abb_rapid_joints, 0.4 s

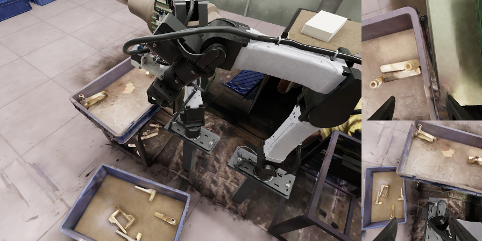R joints 111 86 95 -62 13 5, -100 219 653, -1 64 -77, 98 15 11, 65. L joints 43 113 104 -67 -16 -29, 285 477 515, -2 37 -93, 96 -25 -13, 65. Camera -385 -54 1031, 50 34 -80, 56 -83 0
T_ROB_R: MoveAbsJ [110.8,86.0,95.4,-61.6,13.3,5.5], vmax, fine, tool0;
T_ROB_R: g_MoveTo 64.9;
T_ROB_L: MoveAbsJ [42.6,113.1,104.1,-67.2,-16.0,-29.0], vmax, fine, tool0;
T_ROB_L: g_MoveTo 64.6;

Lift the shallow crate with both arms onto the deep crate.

T_ROB_R: MoveAbsJ [114.1,107.0,104.3,-48.3,19.6,11.0], vmax, fine, tool0;
T_ROB_R: g_MoveTo 64.7;
T_ROB_L: MoveAbsJ [41.3,108.4,93.7,-56.6,-23.9,-35.7], vmax, fine, tool0;
T_ROB_L: g_MoveTo 63.9;
